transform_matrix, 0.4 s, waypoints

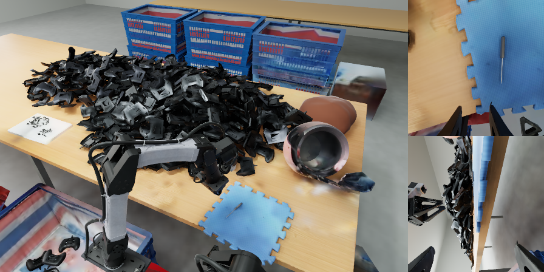R 148 11 19, 96 26 -7, -7 -4 -100, 91. L 329 98 121, 25 -9 -97, -35 -94 0, 29. Camera -261 -153 855, 71 36 -60, 45 -89 0
right matrix: 0.257 -0.067 0.964 0.148 -0.966 -0.037 0.255 0.011 0.018 -0.997 -0.074 0.019; gripper: 0.091
left matrix: 0.905 -0.346 0.247 0.329 -0.335 -0.938 -0.088 0.098 0.262 -0.003 -0.965 0.121; gripper: 0.029

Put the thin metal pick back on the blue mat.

right matrix: 0.255 -0.062 0.965 0.148 -0.967 -0.041 0.253 0.012 0.024 -0.997 -0.070 0.019; gripper: 0.092
left matrix: 0.903 -0.346 0.256 0.330 -0.335 -0.938 -0.088 0.098 0.270 -0.006 -0.963 0.124; gripper: 0.030
